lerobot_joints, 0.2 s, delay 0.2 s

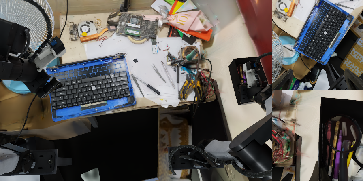R joints -49 86 47 -29 -26 -52, 264 -497 77, 55 4 -83, 14 -99 5, 2. L joints -19 75 79 -74 12 28, 247 189 241, 26 -30 -92, -76 -65 0, 92. Camera -5 -8 875, 30 -9 -95, -3 -100 9
{"right_j1.pos": -48.6, "right_j2.pos": 86.2, "right_j3.pos": 47.0, "right_j4.pos": -28.8, "right_j5.pos": -26.1, "right_j6.pos": -52.3, "right_grip.pos": 2, "left_j1.pos": -19.1, "left_j2.pos": 74.8, "left_j3.pos": 79.3, "left_j4.pos": -74.2, "left_j5.pos": 11.5, "left_j6.pos": 28.2, "left_grip.pos": 99}

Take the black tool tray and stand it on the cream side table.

{"right_j1.pos": -49.0, "right_j2.pos": 88.5, "right_j3.pos": 43.4, "right_j4.pos": -22.1, "right_j5.pos": -24.8, "right_j6.pos": -53.6, "right_grip.pos": 0, "left_j1.pos": -19.1, "left_j2.pos": 74.8, "left_j3.pos": 79.3, "left_j4.pos": -74.2, "left_j5.pos": 11.5, "left_j6.pos": 28.2, "left_grip.pos": 100}
